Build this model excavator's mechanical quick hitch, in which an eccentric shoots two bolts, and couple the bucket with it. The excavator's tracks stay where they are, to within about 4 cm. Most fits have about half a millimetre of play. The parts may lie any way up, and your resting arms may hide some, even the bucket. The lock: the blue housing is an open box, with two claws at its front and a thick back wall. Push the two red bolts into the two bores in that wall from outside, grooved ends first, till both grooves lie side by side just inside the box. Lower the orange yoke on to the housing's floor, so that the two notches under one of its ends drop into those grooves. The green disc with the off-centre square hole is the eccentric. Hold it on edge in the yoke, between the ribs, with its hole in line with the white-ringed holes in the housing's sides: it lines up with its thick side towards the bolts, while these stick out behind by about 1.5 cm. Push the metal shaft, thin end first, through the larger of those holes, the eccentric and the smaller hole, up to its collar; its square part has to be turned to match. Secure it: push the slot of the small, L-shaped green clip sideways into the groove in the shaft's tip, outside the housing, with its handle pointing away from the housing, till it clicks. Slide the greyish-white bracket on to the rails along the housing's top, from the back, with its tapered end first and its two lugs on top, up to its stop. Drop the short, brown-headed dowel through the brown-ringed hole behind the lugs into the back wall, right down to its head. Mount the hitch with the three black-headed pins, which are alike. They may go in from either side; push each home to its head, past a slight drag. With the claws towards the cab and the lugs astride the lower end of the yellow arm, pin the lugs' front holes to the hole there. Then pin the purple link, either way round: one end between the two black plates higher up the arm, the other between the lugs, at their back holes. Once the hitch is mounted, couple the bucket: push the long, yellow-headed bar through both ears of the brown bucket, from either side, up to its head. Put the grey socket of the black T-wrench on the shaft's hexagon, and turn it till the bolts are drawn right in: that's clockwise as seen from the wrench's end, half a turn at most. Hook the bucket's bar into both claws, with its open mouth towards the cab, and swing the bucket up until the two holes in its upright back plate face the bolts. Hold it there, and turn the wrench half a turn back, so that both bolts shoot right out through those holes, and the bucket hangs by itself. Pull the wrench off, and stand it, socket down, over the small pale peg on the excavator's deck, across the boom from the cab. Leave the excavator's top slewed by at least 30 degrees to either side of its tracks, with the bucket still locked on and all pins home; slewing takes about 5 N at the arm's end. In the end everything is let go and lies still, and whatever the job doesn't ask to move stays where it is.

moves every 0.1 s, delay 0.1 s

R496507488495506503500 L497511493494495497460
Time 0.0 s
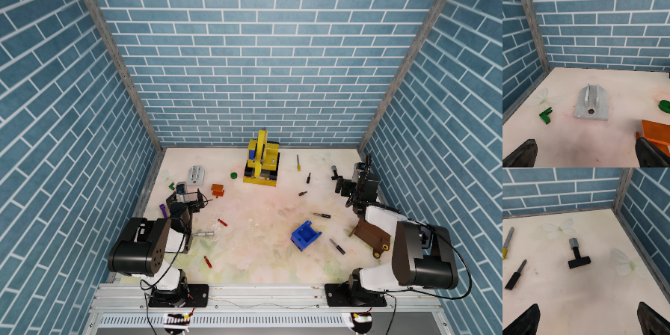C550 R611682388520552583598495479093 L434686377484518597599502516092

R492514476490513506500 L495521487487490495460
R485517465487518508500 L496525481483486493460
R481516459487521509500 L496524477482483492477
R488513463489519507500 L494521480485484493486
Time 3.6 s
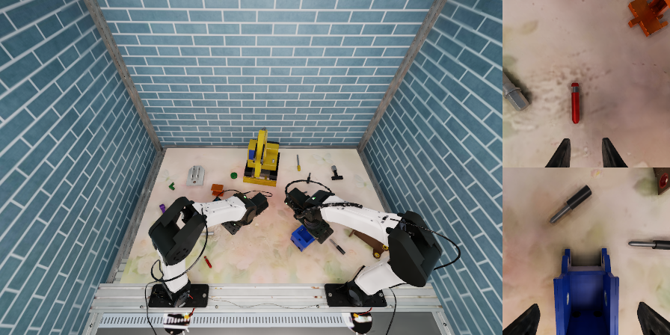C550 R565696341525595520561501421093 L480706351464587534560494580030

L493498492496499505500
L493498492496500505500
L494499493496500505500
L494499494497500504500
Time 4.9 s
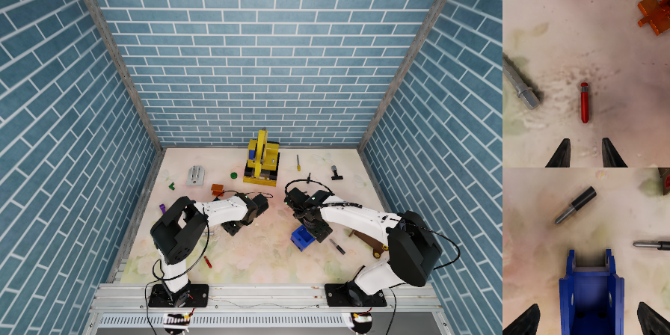C550 R564697342524594522561503421093 L478706349461587531559498580030

R507520501 L494518506
R507515501 L496515506
R506513501 L496513506
R507513500 L496512505
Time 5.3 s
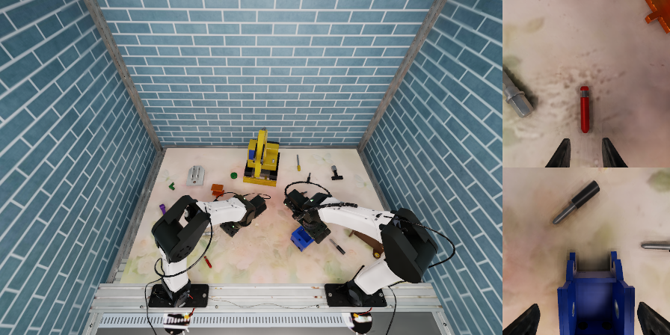C550 R564701343524594523560504420093 L477710350461587531559498581030

R508514499 L494513504500500501500
R508514498 L494513503
R508512498 L494512502
R508511497497499498500 L494511501499501502500
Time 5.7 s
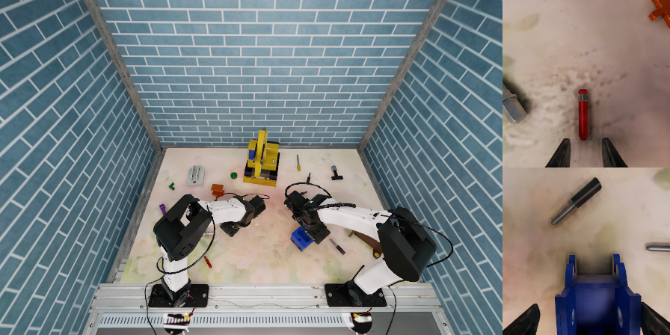C550 R564703344523594523560505420093 L477712351461587531559498581030

R508509497497500498500 L495508502
R507507497497500498500 L495507502
R507506496 L495505502
R507505497 L496505502
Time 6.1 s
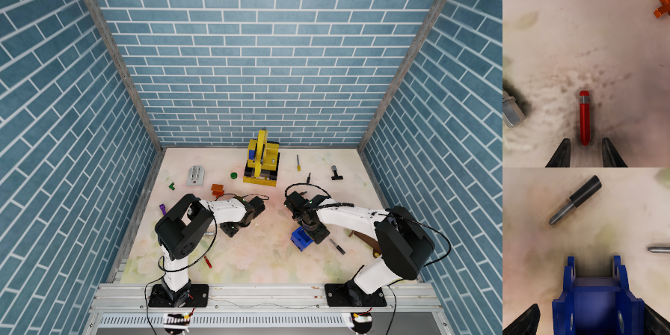C550 R565705344524594523560504420093 L476713351461587530559499581030

R507505497 L496505501
R506504497 L496505501
R503503497 L496504501
R501502498 L497502501
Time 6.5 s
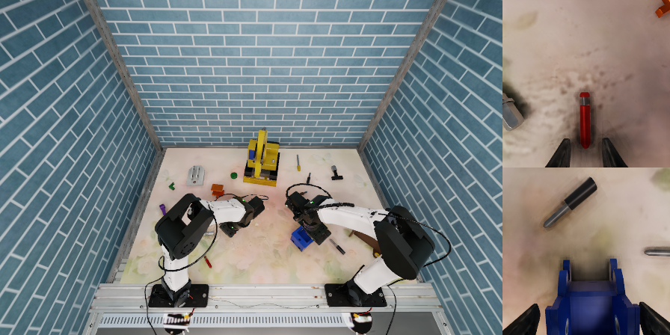C550 R566705343525594521560502420093 L476714351461587530559499581030

hold
hold
hold
hold
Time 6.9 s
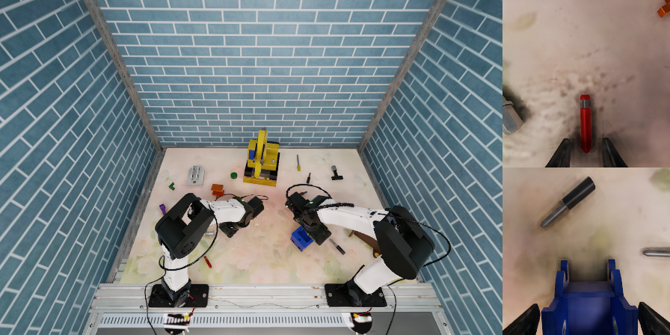C550 R566706343525594521561501420093 L475715351460587530560499580030

R500500500500500501470 L500500500501500500470
R500500500500500501470 L500500500501500500470
R500500500500500501483 L500500500500499500489
R499500500500500501489 L502500500500499499492
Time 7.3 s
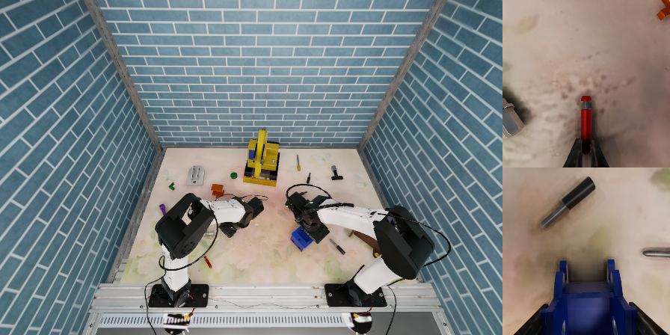C550 R567706343525595521561501420074 L475715351460586531560499580009

R499500500500500500489 L502500500500499499492
R499500500500500500489 L502500500500500499492
R501500498 L502492497499501500492
R502500497499500499490 L502484494498503501492
R498491496498497499490 L507480488499508500492
R495483495498495498490 L513476484501512499492
R482476498498488499490 L519479476502519497492
